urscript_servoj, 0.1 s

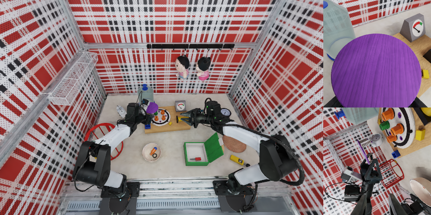R joints 21 84 51 6 -42 93, 339 -50 204, 37 86 -34, -46 -15 -87, 31. L joints -14 82 49 1 12 7, 402 166 163, 74 -41 -53, -48 -88 1, 76. Camera -140 91 837, 66 -2 -75, -2 -100 1
servoj([0.3747, 1.4601, 0.8902, 0.1069, -0.7307, 1.6145]) # right
rq_move(170) # right
servoj([-0.2455, 1.4293, 0.8527, 0.0134, 0.2160, 0.1296]) # left
rq_move(49) # left

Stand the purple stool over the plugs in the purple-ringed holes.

rq_move(168) # right
servoj([-0.2864, 1.5960, 0.9097, 0.1121, 0.3030, 0.1927]) # left
rq_move(81) # left
